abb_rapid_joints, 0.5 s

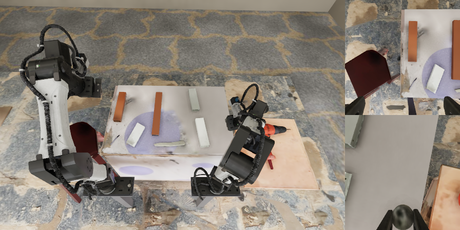R joints -32 79 40 -22 -28 -38, 298 -324 221, 60 18 -78, 24 -97 -4, 25. L joints 13 77 99 -84 6 12, 274 279 458, 47 1 -88, 0 -100 -1, 94. Camera -186 -30 1007, 55 -1 -84, 0 -100 2
T_ROB_R: MoveAbsJ [-32.2,79.2,39.7,-22.4,-28.1,-37.6], vmax, fine, tool0;
T_ROB_R: g_MoveTo 25.0;
T_ROB_L: MoveAbsJ [13.4,77.0,99.2,-84.3,5.6,12.1], vmax, fine, tool0;
T_ROB_L: g_MoveTo 94.0;

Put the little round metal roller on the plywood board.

T_ROB_R: MoveAbsJ [-48.2,83.1,43.3,-26.5,-37.7,-53.7], vmax, fine, tool0;
T_ROB_R: g_MoveTo 0.0;
